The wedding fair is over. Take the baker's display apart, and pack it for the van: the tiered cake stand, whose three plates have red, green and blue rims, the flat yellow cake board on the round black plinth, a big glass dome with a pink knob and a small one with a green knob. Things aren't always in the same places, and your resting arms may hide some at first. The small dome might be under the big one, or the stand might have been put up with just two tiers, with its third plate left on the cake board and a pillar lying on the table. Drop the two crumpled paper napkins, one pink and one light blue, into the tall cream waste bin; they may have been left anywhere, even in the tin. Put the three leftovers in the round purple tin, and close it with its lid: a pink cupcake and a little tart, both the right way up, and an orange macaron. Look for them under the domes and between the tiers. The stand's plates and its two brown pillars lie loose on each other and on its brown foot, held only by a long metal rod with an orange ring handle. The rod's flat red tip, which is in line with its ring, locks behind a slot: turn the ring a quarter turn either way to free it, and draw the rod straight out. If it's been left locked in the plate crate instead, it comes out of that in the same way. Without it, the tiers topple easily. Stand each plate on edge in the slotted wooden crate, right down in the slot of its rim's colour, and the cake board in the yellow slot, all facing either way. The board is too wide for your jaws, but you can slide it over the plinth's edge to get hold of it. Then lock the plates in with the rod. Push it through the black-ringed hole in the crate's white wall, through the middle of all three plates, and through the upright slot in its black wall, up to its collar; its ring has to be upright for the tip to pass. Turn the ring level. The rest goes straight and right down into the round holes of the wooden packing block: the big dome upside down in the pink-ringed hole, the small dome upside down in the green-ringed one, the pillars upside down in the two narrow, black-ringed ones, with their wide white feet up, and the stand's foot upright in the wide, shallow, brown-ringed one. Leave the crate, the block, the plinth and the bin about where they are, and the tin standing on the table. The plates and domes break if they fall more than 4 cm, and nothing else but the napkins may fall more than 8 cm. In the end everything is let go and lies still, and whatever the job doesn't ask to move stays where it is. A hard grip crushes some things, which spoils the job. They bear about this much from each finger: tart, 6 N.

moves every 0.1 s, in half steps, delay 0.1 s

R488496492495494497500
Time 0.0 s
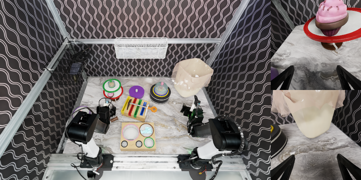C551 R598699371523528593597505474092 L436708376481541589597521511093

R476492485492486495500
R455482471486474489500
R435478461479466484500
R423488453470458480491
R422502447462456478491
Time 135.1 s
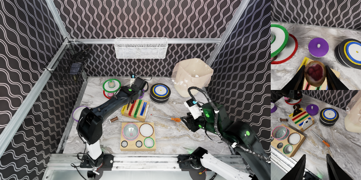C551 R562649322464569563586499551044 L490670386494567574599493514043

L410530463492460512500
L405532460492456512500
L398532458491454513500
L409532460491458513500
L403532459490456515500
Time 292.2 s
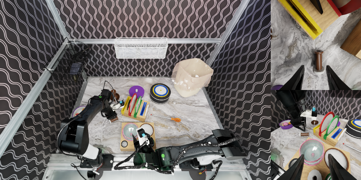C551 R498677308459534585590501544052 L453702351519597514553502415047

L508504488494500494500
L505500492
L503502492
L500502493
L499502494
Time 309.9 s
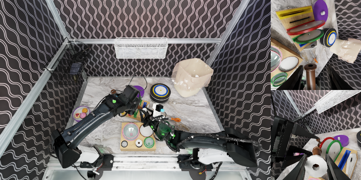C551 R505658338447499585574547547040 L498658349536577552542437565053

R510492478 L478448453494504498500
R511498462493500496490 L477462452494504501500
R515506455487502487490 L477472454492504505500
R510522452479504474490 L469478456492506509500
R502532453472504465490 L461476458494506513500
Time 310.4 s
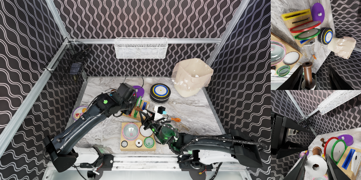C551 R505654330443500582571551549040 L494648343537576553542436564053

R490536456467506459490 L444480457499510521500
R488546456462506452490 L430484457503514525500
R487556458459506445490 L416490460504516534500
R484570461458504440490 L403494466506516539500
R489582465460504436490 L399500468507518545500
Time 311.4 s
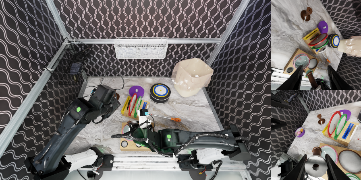C551 R490656314451553569587539532040 L466642334519579558570448548053

R501556469470498454490 L422526481502520544500
R502560468468498451490 L421528482503522547500
R503552473473498457490 L430528486500518540500
R504558472473496454490 L430526486502522542500
R508562469469496449490 L427526488504524545500
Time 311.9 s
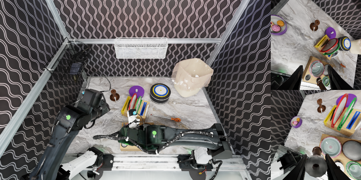C551 R483661309459571557591530528040 L451644332506578562584462539053

R508552477474498455490 L440526490501522539500
R511562476473498454490 L444518495504526538500
R516570475470498450490 L441518500507530540500
R517558480476498456490 L453520506504526534500
R520564484478498457490 L453518506506532535500
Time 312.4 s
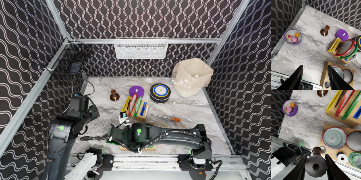C551 R474666303468584543594522528040 L433649328489575565592483535053

R531566489482500458490 L457512511509536534500
R530556493485500464490 L459512512508530529500
R533560497488500466490 L490504515506530520500
R536562499489502469490 L515498521505530510500
R534552503494502472490 L517498518505522503500
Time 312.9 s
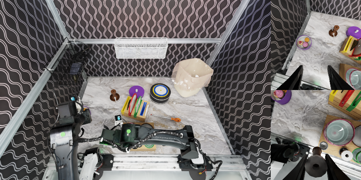C551 R473673300476591535595515528040 L424651328483572568597499525053

R534554506495502475490 L515500514503514499500
R534556506496502476490 L513500513503510499500
R535558508498502477490 L510502511502506497500
R534552510500502478490 L508502510
R532546509500502481490 L506502506
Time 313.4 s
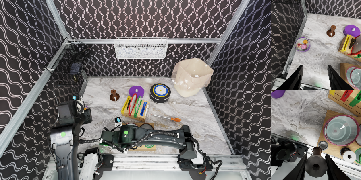C551 R473679300479592533595512528040 L426651329486571569598499520053

R531542511499502483490 L502500504
R532542509499502483490
R534536510499502483490
R534528510501502484490
R534522510501502484490
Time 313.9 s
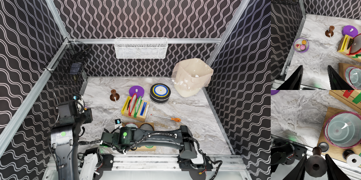C551 R473683300479592532595512528040 L426651329488570570598498519053

R537518509501502484490
R537516509499502483490
R538516511500502481490
R540516509500502481490
R538516508500502481490
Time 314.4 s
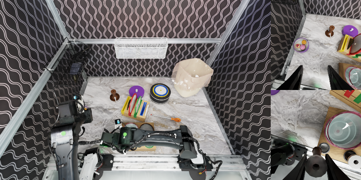C551 R473684301480592533596511527040 L426651330488571570598498519053

R533512504501502484490
R522506502500500488490
R513504501502500494490
R506502502
hold
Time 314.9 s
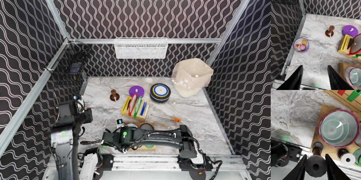C551 R477686301487594532596504527040 L426651330488571570598498519053

R498498503
R498496503
R498496503
R498496503
R498496503
R499498502
hold
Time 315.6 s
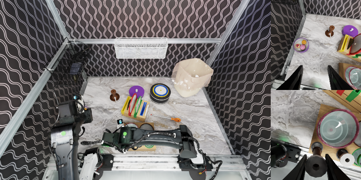C551 R477686301487594533596504527040 L426651330488571570598498519053

hold
R496496500
R496494500
R497494501
R497494501
R496502502
R494508506502500504490
R495508504
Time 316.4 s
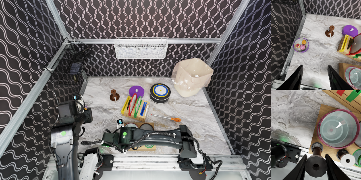C551 R477686301486593533596505527040 L426651330488571570598498519053

R498506503
R497498501
R499496502
R500496500
R502496501
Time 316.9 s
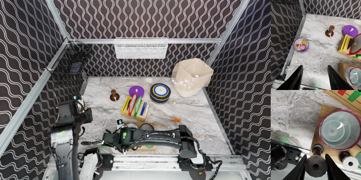C551 R476688302486593534596505526040 L426651330488571570598498519053

R502496501
hold
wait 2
R500506500
R500512500
R498516499
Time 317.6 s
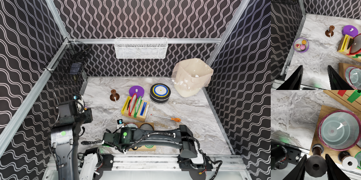C551 R477688302486593534596505527040 L426651330488571570598498519053

R498518499
R496516500
R496518500
R497512498
R497506498
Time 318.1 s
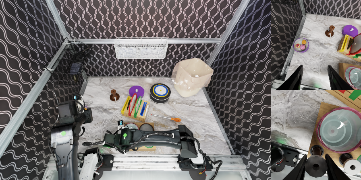C551 R477691302486593534596504527040 L426651329488571570598498519053

R496502500
R497500498
hold
hold
hold
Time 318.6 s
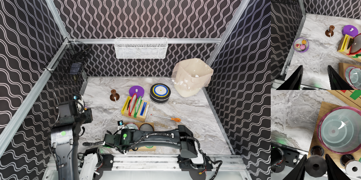C551 R477691302486593534596505527040 L426651329488571570598498519053

R498508499
R499516497
R498526499
R498530499
R497528498
R497528498
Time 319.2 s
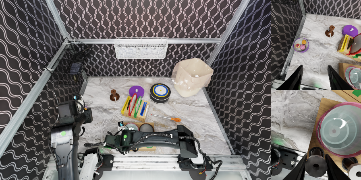C551 R477696302486593534596505527040 L426651329488571570598498519053

R497518498
R497510498
R497504498
R497504498
R499504497500500500514
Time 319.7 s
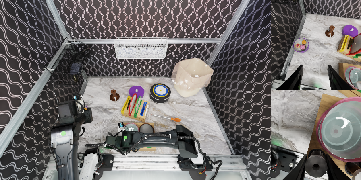C551 R477698302485593534596505527040 L426651329488571570598498519053

R499504497500500500514
R499504497500500500513
hold
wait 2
R503490499 L506504513
R503476499 L509508523497500501500
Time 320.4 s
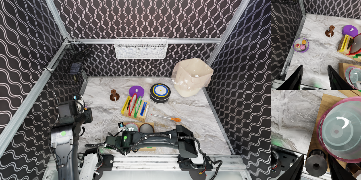C551 R477698302485593534596506527052 L427651330488571570598498519053

R503454499 L519518548496500500500
R502432501 L519524570494496498500
R501428503 L520526584494494498505
R509442504 L516528589496490500505
R518458505 L515524584500490500500
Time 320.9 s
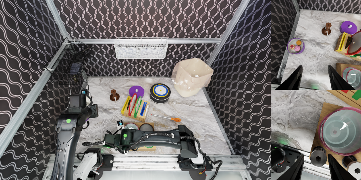C551 R476690302484592534596507527052 L433657341492578562599499514058

R522456507 L518520583503490499500
R520444513 L520518584503490499500
R521436516 L521518585503492499500
R522434517 L522516588503492499505
R525436516 L522514588504494498505
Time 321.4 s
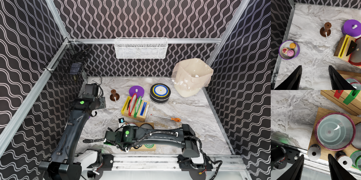C551 R479683304485593535596506526052 L438665356491582556599500516060

R528442516 L522514588504494498500
R529446518 L523520586503496499500
R530448520 L524524585501496498500
R531448518 L525524583501496498500
R535448520 L522526583501496498505
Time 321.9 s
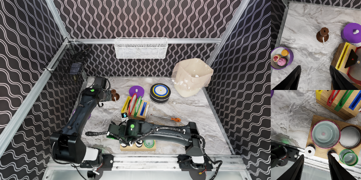C551 R484676308486593535597505526052 L443671372492585552598499517062

R537448519 L523530582501496498505
R534452517 L520528572500496500500
R541452522 L520534572500498500500
R546454525 L519538574500498500500
R536464518 L513526554
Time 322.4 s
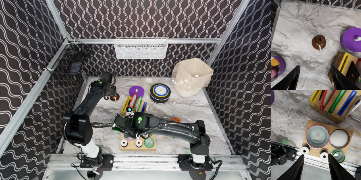C551 R491668313485592536597506525052 L447679386492587549598499518067

R544468521 L512530548500498500500
R550476523496494495500 L511530545
R564480534496496495500 L510536551
R572482539496496495500 L506548549500498500500
R575486539496494495500 L504536531
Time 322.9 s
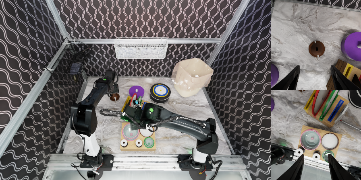C551 R501662321485592536597506524052 L449687395492588547598499518067

R573488538496492495500 L503514521
R570496538495492497500 L500498512
R569500540497492498500 L501494510
R566504542496492500500 L500498507
R560506543497490501500 L501500506
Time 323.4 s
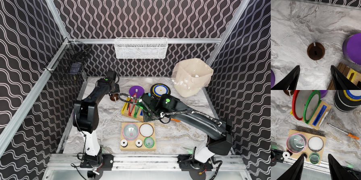C551 R518660330488593536597504522052 L449689397492588548598499518067

R539504532498490503500
R537508531498488503500
R541510536500488504500
R541510536500490504500
R547510542500492504500
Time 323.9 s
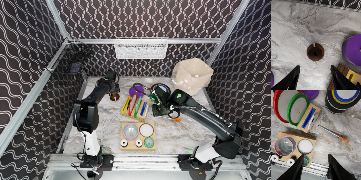C551 R532662338489593535598503522052 L449688398492587549598498519067

R544510543501490506500
R549514546500490504500
R551516547500488504500
R548516548501486506500
R550518549502486504500
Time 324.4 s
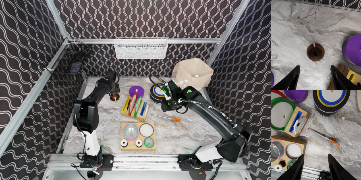C551 R546665347490593534598503521052 L449689398492587548598499519067

R526512533501486506500
R528510535503486507500
R534512539503488507500
R549518546501490506500
R549516546504490505500
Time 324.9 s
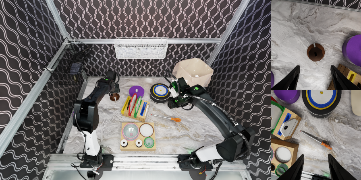C551 R558669354489593534598503521052 L449689398491587548598499519067

R538514541502488504500
R526516533501486506500
R512512526501488506500
R508514524500490504500
R505514522497490505500
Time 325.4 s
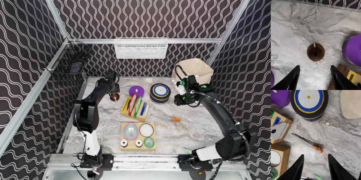C551 R567669359489592536597503523052 L449689398491587548598499519067

R508514522497492505500
R506512523497494505500
R497508519498494506500
R496502517498494506500
R496496517498494506500
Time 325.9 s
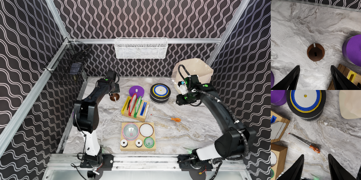C551 R570671360489593535597503524052 L449689398491587548598499519067

R501492517500494504500
R499490516501494506500
R497490512498494506500
R493494510498496506500
R491494511498496506500
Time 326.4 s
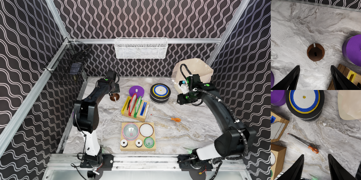C551 R572670361488593536597503525052 L449689398491587548598499519067

R489498510498496506500
R489498510498496506500
R489498510498496506500
R490498508498496506500
R494498506
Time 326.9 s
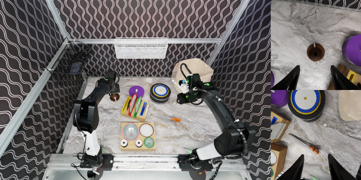C551 R571669362486593535596504526052 L449689398491587548598499519067

hold
hold
hold
hold
hold
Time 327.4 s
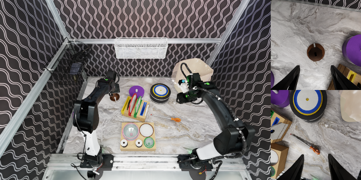C551 R570669362485593534596506527052 L449689398491587548598499519067

L498508503
L497516508
L496532517
L496540524
L494536520
L494532520
L494526517
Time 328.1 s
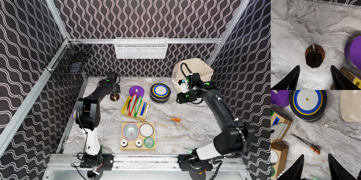C551 R570669362485593534596506527052 L450695401491587548598499519067

L495526516
L492526512
L491524511
L489522510
L489522510
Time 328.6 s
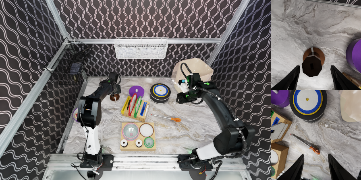C551 R570669362485593534596506527052 L450699404492587548598499519067

L487524509
L488518507
L488514504
L487508501
L488506500
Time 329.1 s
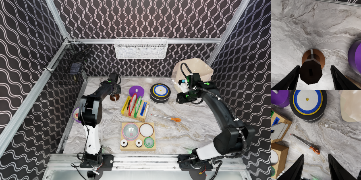C551 R570669362485593534596506527052 L450701405491587549598499519067

L488508500
L488508500
L491508499
L495508497
L502504497
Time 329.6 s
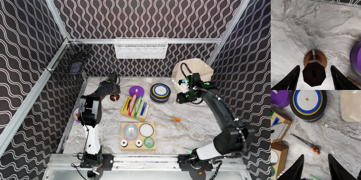C551 R570669362485593534596506527052 L448701405491587549598499519067

L504502498
hold
hold
hold
hold
L500500500500500500480
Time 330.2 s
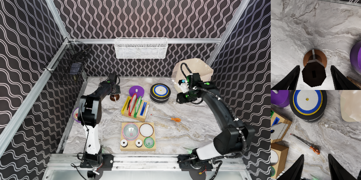C551 R570669362485593534596506527052 L448702405492587548598499519067

L500500500500500500480
L500500500500500500489
hold
hold
hold
L500500500500500500460
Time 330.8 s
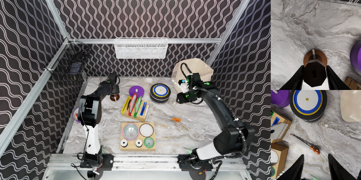C551 R570669362485593534596506527052 L448702405492587548598499519047

L500500500500500500460
L500500500500500500460
L500500500500500500460
L500500500500500500460
L501486498
